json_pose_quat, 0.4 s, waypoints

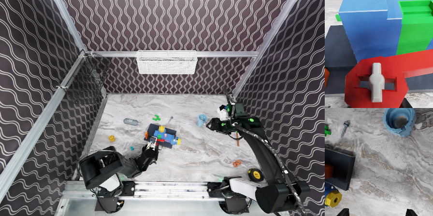R 284 -230 220, 42 32 -85, -6 -92 -38, 55. L 246 102 45, 83 -29 -47, -32 -95 1, 37. Camera -104 45 890, 62 1 -79, 1 -100 0
{"right": {"position": [0.284, -0.230, 0.220], "rotation": [0.183, -0.959, 0.070, -0.204], "gripper": 0.055}, "left": {"position": [0.246, 0.102, 0.045], "rotation": [0.089, 0.846, -0.138, 0.508], "gripper": 0.037}}

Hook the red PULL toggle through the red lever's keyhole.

{"right": {"rotation": [0.183, -0.959, 0.069, -0.203], "gripper": 0.056}, "left": {"position": [0.249, 0.106, 0.047], "rotation": [0.077, 0.844, -0.128, 0.515], "gripper": 0.000}}
